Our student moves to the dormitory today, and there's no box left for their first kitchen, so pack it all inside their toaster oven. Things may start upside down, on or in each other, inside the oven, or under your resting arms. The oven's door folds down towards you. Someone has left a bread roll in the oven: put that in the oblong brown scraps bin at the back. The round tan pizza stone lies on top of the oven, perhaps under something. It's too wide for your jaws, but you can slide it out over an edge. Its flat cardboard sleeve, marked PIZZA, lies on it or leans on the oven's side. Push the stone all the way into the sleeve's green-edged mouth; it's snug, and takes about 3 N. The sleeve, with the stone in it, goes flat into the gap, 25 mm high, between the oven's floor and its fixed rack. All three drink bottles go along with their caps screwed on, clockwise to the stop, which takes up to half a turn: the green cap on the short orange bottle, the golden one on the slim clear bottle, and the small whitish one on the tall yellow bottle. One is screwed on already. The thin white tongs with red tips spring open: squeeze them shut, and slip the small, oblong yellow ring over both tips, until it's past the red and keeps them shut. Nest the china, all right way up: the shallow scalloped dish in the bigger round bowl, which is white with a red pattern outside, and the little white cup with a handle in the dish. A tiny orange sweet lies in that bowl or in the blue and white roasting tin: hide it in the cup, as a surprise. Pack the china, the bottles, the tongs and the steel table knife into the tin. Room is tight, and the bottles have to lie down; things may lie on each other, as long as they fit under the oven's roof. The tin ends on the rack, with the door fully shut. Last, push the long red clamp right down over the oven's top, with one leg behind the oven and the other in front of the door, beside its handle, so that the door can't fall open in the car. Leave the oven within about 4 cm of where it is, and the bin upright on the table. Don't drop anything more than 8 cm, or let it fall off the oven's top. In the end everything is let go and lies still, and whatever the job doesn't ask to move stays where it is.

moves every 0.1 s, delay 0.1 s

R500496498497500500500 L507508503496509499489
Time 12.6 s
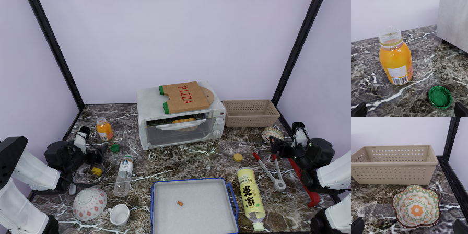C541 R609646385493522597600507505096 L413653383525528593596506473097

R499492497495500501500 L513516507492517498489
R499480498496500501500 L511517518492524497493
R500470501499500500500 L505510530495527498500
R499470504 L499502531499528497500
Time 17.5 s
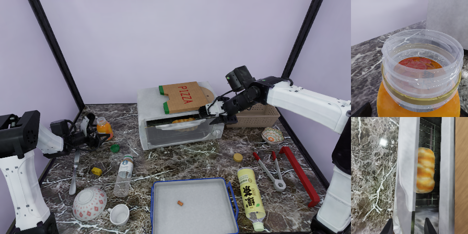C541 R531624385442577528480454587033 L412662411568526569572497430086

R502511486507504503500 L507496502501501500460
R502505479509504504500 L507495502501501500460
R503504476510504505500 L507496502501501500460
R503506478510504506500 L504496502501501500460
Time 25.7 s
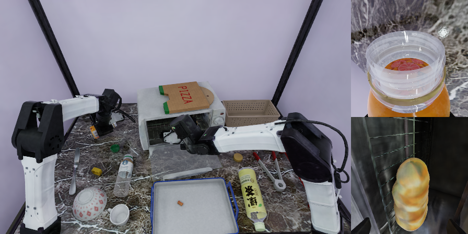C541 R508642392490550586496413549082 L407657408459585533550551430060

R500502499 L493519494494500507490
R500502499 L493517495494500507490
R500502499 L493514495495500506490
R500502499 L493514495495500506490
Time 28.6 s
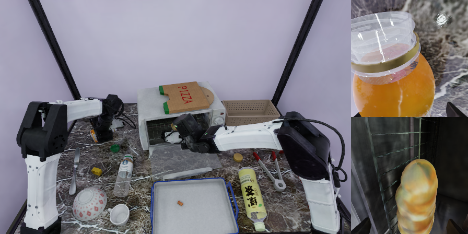C541 R510647396488553584494415552082 L406658402453585525545547424079

R491501515503494500500 L512459482504498494500
R489495515504495502500 L512460481506496491500
R490496516503496502500 L513460480507495489500
R490496517503497502500 L512461472508492486500
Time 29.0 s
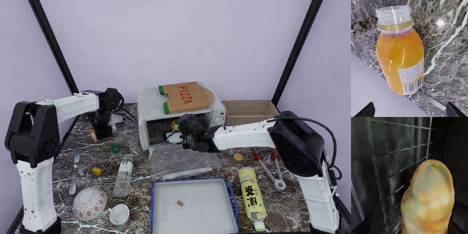C541 R509650399486552584492415552082 L410646397457586528548548427079

R491496517503498501500 L510468464508490483500
R491495513503498501500 L507482468505491485500
R492495509502498500500 L507483467505490483500
R493495506502497500500 L508481468506489481500
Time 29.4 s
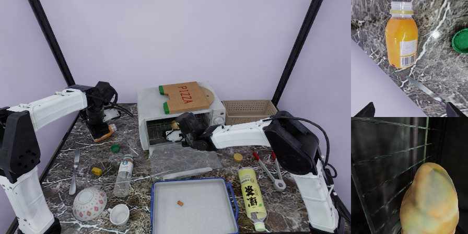C541 R509650402486551585493414551082 L412637388467589532559546434079

R494495505 L507487474505491484500
R494498503501497500486 L506482472506490482500
R495502501501498500486 L506481471507488480500
R495502501501498500490 L506481466507487478500
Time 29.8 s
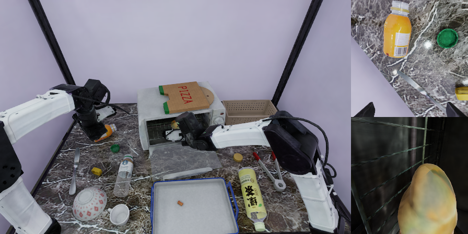C541 R508649403485550585493414550069 L414632379477591536570540441079

R496504499 L506478463508486476500
R498503493 L504476465509485475500
R500501487501499500500 L503479467508485475500
R502502481 L502481468507485474500
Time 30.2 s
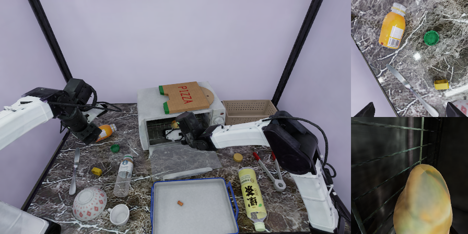C541 R508650403485550585494413549068 L415624367492590543584530454079

R503502475 L503483469506485474500
R503501471 L502484471506485475500
R503502471498499497500 L503485474505487477500
R502503474497499498500 L503490481504489481500
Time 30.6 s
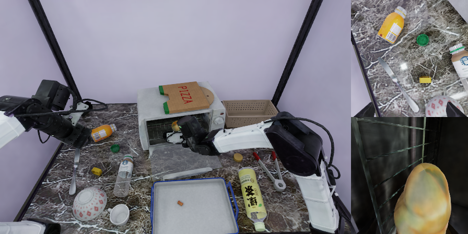C541 R509650399484548587494412547068 L415617357504586551593515468079

R502504477497499498500 L502493486503490483500
R501504478497498498500 L501495490502491486500
R501505479497498498500 L500495492502492487500
R501505481497498498500 L500495494502493489500
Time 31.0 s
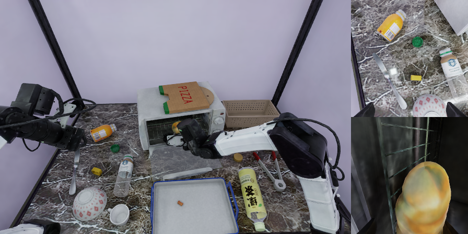C541 R510649395485548587494412547068 L415614352510583555597504476079

R500505483497498498500 L501498497501495492500
R500505485496498498500 L502500500500497494500
R500505486496498498500 L502502502499498495500
R500505487496498498500 L502503503499498496500
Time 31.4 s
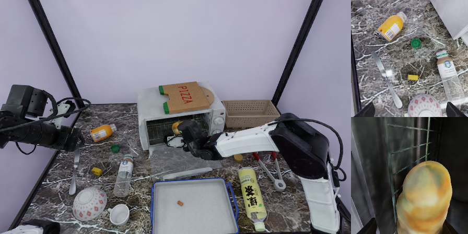C541 R510649395485548587494412547068 L415613351512581557598501479079

R500503488497498498487 L501502503500498497500
R500500491497499498487 L501502504500498497500
R500499495497499497491 L501502504
R500500498497499497500 L501500504
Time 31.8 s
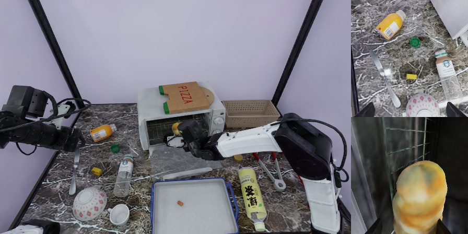C541 R510648393484548586495412548056 L415614350513582556598498480079

R500499499497499497500 L501499504
R500499499497499498460 L501498504
R500500499498499498460 L500498504
R500504498497499497460 L499499502
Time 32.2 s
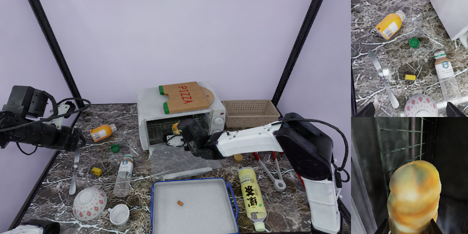C541 R510645393484547587495412547017 L415614351514581556598497480079

R501512498496499496483 L499499501
R499507501498500498492
R497500503
R500500500500500500500 L500500500
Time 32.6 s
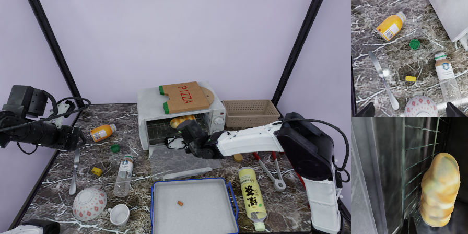C541 R511651391486553583489415552000 L415614352513581557598497481079

R500500500500500500500
hold
R500498500
R499497501
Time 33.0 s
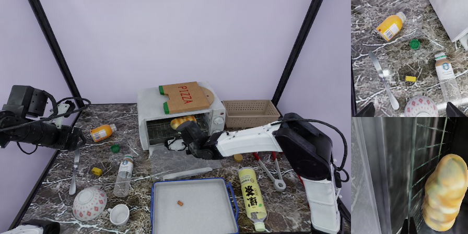C541 R511651391486554583488416553000 L415614352513581557598497481079

R499497501
R499496501
R496482504505501505500
R493467506509501508500
R492464508515501510500
R492462510520501512500
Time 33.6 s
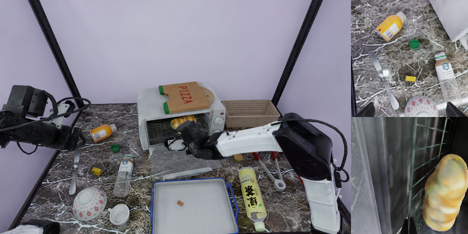C541 R510650392485553584490415552000 L415614352513581557598497481079

R495470508520500508500
R499480506519499503500
R499481505515500502540
R499483504512500502540
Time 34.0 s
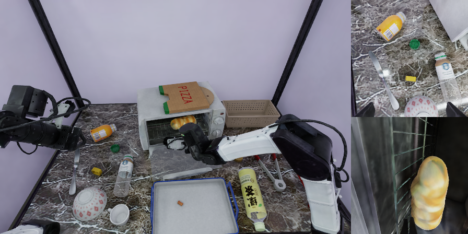C541 R510648393481541589493409540009 L415614352513581557598497481079

R498485503508501502540
R499489502506501501540
R501492501505501500537
R501493501504501500520
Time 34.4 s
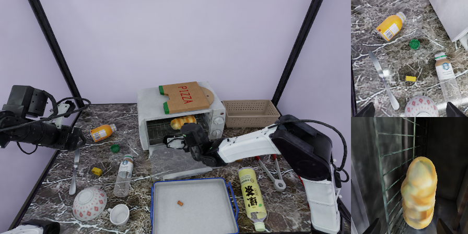C541 R509645394481537591494407536078 L415614352513581557598497481079

R501495501503501500500
R501497500
hold
hold
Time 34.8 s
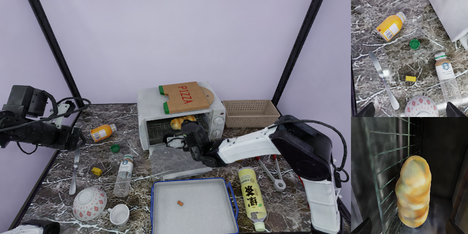C541 R509644394481534592495406533079 L415614352513581557598497481079

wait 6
R499505503
R498510506
R497511511
R496510516
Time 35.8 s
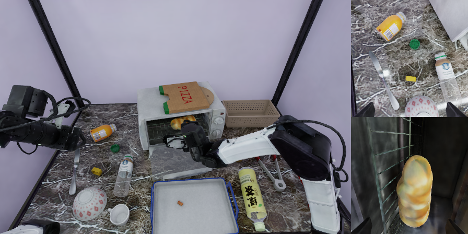C541 R509647394482535592493406534079 L415614352513581557598497481079

R495503522
R492494526502499503500
R492489530502499504500
R494490528502499503500
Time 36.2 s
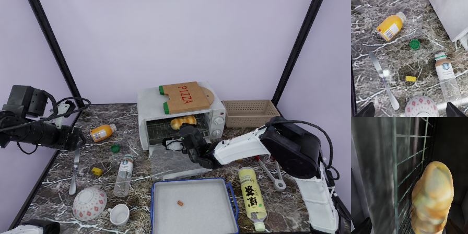C541 R508651396482537591491407536079 L415614352513581557598497481079

R495490528502500504500
R497489531503501506500
R497489533503501507500
R497489536504501509500
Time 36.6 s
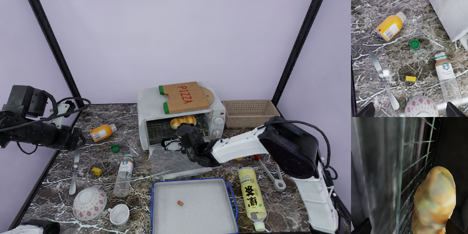C541 R507651396483539591486408537079 L415614352513581557598497481079

R497489537504501510500
R497490539505501511500
R497490542505501512500
R498490542505501513500
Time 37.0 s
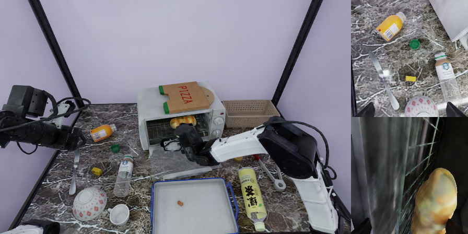C541 R506651396485540590482409537080 L415614352513581557598497481079

R498490542505501514500
R500500500500500500500
R500500500
R503500500
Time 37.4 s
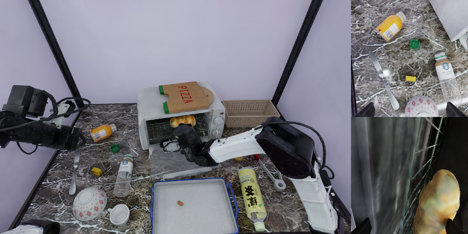C541 R506652396485540591482409537080 L415614352513581557598497481079

R504500501
R504501502
R504501502
R505495497
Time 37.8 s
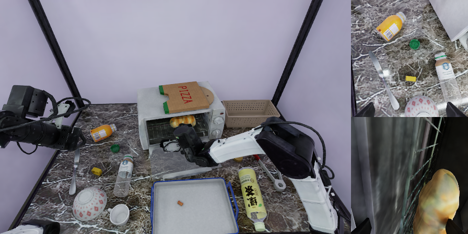C541 R506652396485539591483409536080 L415614352513581557598497481079

R506489492499500500500
R509485485500501502500
R510482480500501505500
R509478478501501508500
R508475478502501510500
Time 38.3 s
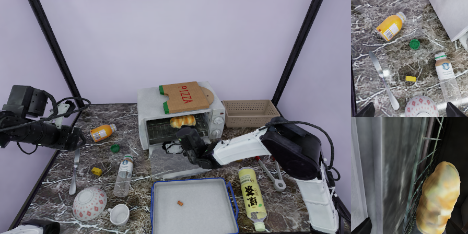C541 R509652391484541590482409538080 L415614352513581557598497481079

R507473482504502512500
R506471485505503513500
R502473491505503512506
R500476496504503510506
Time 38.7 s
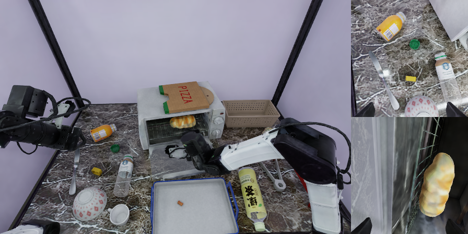C541 R512650385483539590486408537081 L415614352513581557598497481079

R499479501503502508500
R499481502503502507500
R499481501503502507500
R499481501503502507500
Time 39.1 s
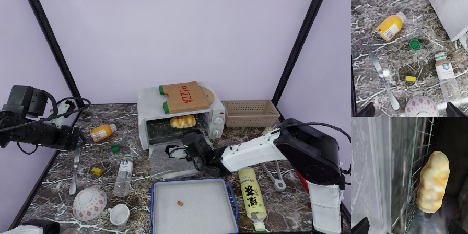C541 R512649385482538591488408537085 L415614352513581557598497481079

R499484505502502506500
R499490508502501504500
R498498511
R498501514
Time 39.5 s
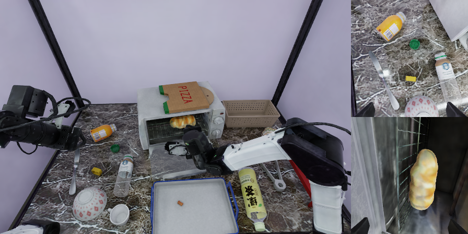C541 R511645386482536592493407535085 L415614352513581557598497481079

R497503517
R496505519
R495507521
R494510521
